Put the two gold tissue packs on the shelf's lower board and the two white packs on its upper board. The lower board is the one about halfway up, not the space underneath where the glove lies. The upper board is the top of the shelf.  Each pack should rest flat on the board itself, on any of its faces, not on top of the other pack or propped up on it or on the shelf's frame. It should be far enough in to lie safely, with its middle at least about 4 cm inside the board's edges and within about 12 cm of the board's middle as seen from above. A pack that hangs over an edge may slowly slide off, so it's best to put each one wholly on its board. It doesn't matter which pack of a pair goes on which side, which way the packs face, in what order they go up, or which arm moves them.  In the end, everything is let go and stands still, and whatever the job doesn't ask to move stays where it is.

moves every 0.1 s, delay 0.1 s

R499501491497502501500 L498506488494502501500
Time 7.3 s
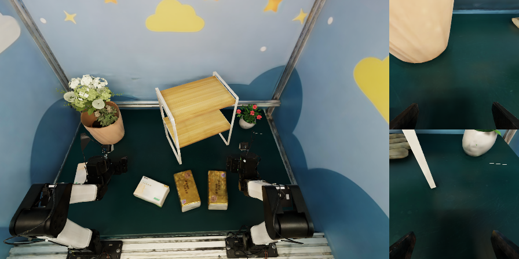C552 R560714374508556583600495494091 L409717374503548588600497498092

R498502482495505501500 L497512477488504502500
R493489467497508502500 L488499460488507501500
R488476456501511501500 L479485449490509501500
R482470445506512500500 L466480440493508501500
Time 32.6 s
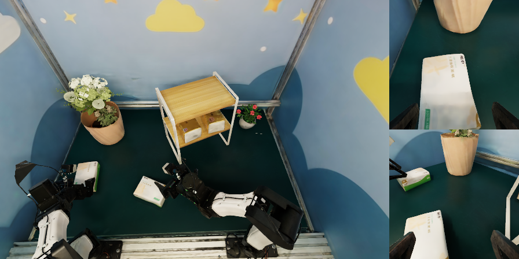C552 R467698337421530554556500583091 L382708341499557582600498502092

R480535472497488494500
R491520485498493496500
R496512491499496496500
R499511494499497496500
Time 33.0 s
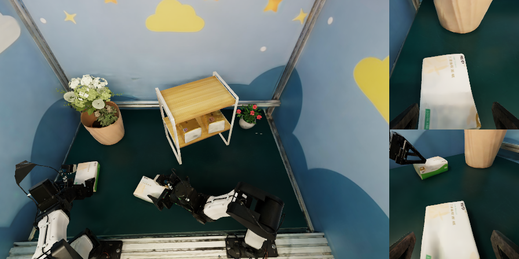C552 R463704331418532547549500587091 L382708341499557582600498502092

R500512494498498495500
R500513494498498495500
R500513494498498495500
R500513495498498495500
R501512496498499496500
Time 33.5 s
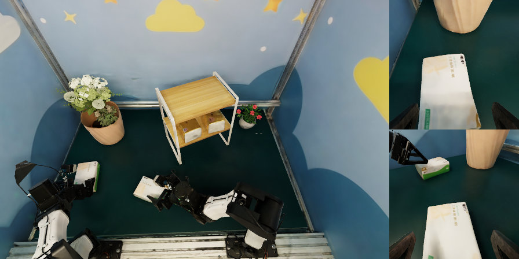C552 R462704330417532546548500588091 L382708341499557582600498502092

R502510498498499497500
R501506499
R501503499
R501502500
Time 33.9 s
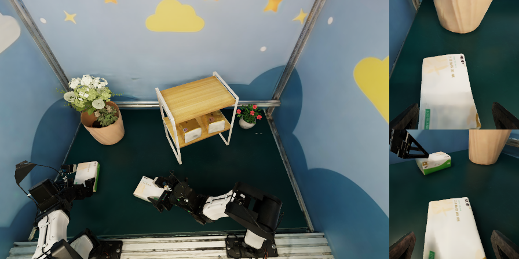C552 R462706330417535544547500588091 L382708341499557582600498502092

hold
hold
R499499500501500502500
R498498498502500503500
R497504498502500504500
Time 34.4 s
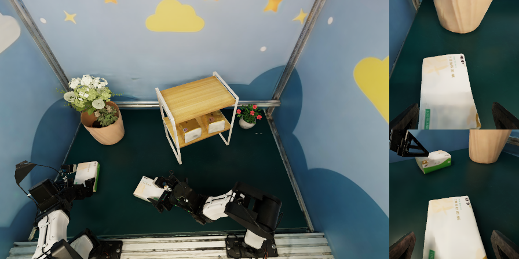C552 R462707330418536544547500588091 L382708341499557582600498502092

R498509497502500504500
R499515497502500504500
R500515498502500504500
R500515499502500504500
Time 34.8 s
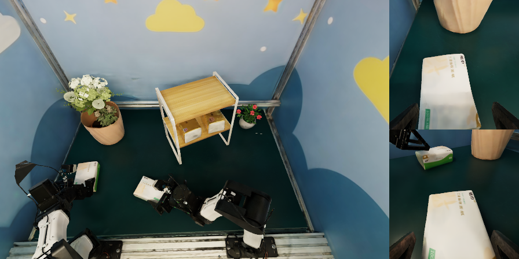C552 R462713329417536543546500589091 L382708341499557582600498502092

R500515500502500505500
R502519499501501503500
R504523498500501500500
R503511499
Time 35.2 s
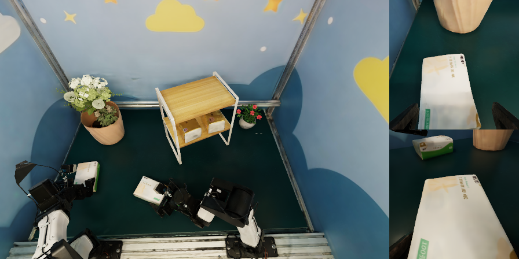C552 R462724328418538543546500589091 L382708341499557582600498502092

hold
R501494500502501504464
R501495500502501503464
R501496500501501503477
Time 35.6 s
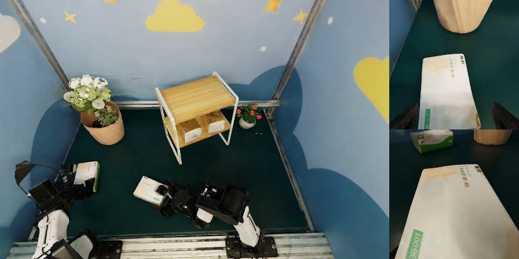C552 R462725328418538543546500589078 L382708341499557582600498502092

R501495500501501502479
R504497499499501498479
R507500499497501494479
R513485500496503492490
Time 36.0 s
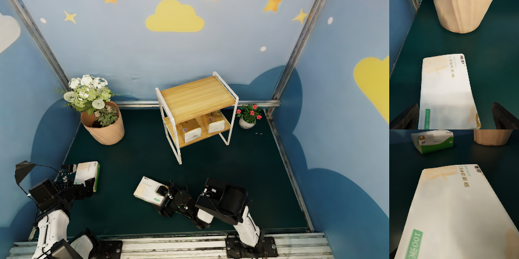C552 R463725328418538542546500589077 L382708341499557582600498502092

R519470501496505491490
R531450505497509493490
R541439509497512494490
R552440510497515494490
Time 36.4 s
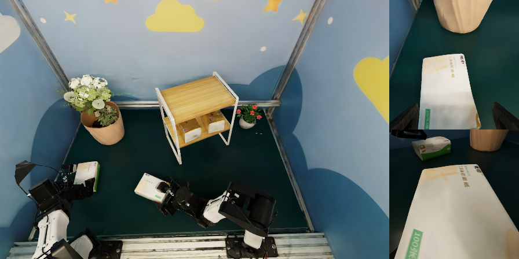C552 R468707328420539546549499587077 L382708341499557582600498502092

R559446512496517493490
R561451511495517492490
R560450511494517493490
R558442513495517495490
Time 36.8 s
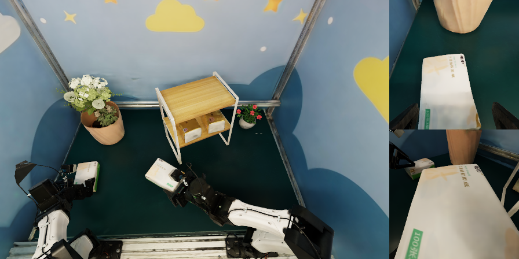C552 R482688331427538557561498579077 L382708341499557582600498502092

R557437514497517497490
R556437516497516497490
R556438517496516498490
R556437518496516498490
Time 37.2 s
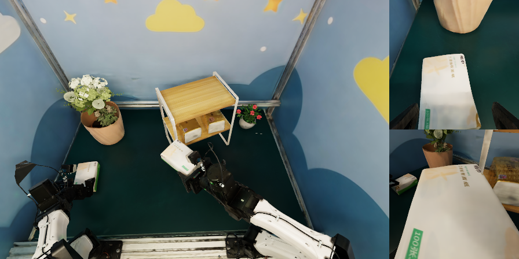C552 R500662340440536571576498565077 L382708341499557582600498502092

R553436516497514499490
R550434519498513500490
R547435523499512500490
R543443537499513500490
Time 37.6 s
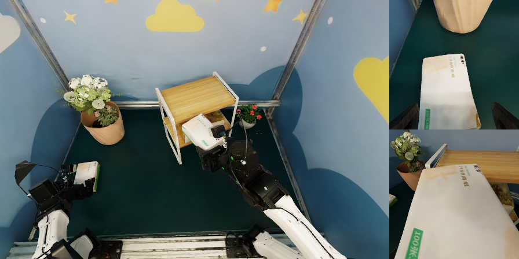C552 R515641349453533582587499550077 L382708341499557582600498502092

R540449548500513500490
R532468552498512499490
R525481551497510499490
R516491534497506499490
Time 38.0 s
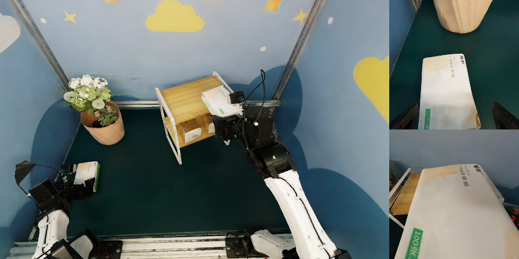C552 R527627368469533589594500533077 L382708341499557582600498502092

R511492521499503500490
R507489505
R504485497
R502483494503499501490
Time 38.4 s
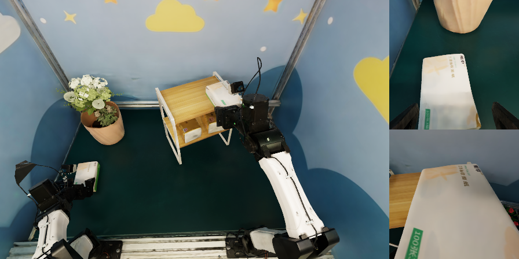C552 R530629377474538589596500528077 L382708341499557582600498502092

R502483494503499501490
R502484494503499501490
R502488495
R502494496
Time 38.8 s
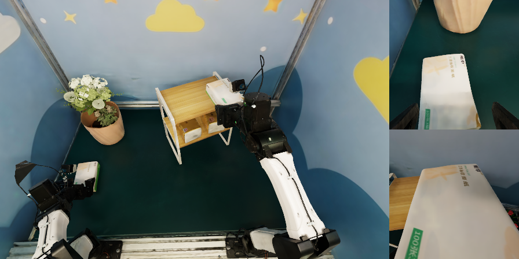C552 R530626377473536589596500529077 L382708341499557582600498502092

R501497496
R501496497
R501495497
R500495498
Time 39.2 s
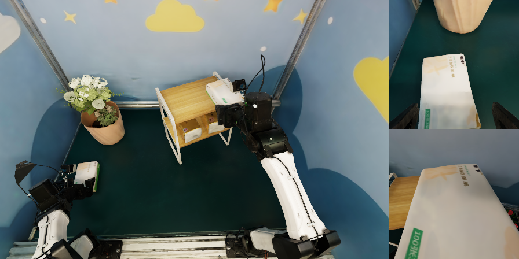C552 R530626377473536589596500529077 L382708341499557582600498502092

R500497498
hold
hold
hold
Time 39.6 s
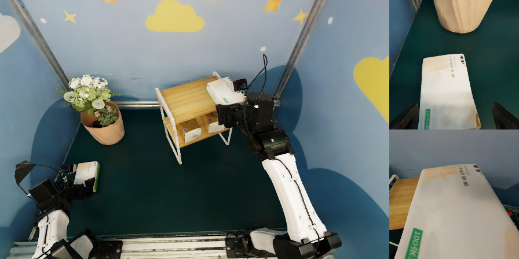C552 R531624376473535590596500529077 L382708341499557582600498502092

R500502501
R500502501
hold
R500502501
R500502501
hold
hold
R500502501
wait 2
R497500510501500500490 L496500502502500501500
R495499518503500500490 L491500504503501503500
R490504536 L488506504503500502500
R486510551 L488511503503500502500
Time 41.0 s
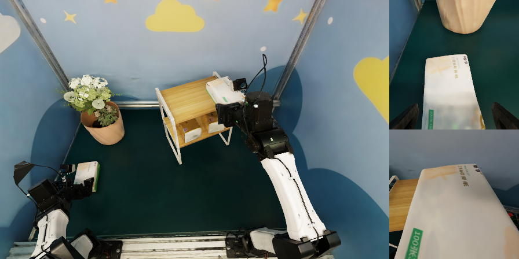C552 R530625378473534590596500529077 L380709342497556583600499504092

R483513559501500500490 L493513504504500503500
R483510560 L496512505505501504500
R486504550504500501490 L497515506505502505500
R487501541505500501490 L496518506505502505500
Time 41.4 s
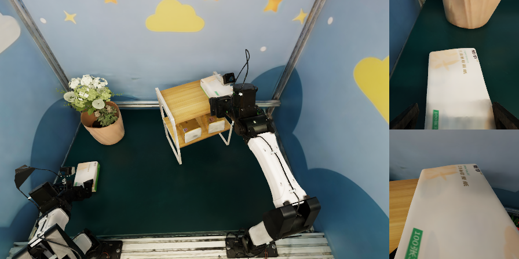C552 R526634395473539588596500529077 L377715342496556583600499505092

R490501531505500501490 L501526501501502502500
R491502527505501501490 L505531496498502499500
R492503519504501501490 L504519498
R494504514504501501490 L502508500
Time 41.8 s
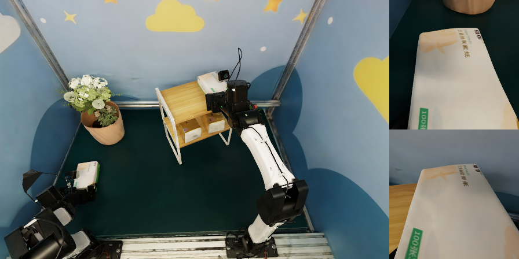C552 R523638404473537589596500529077 L378725341498558581600497505092

R496506509503501501490 L500498502503501502500
R497512506501501500490 L501498501
R498513504
R498507503 L502501499
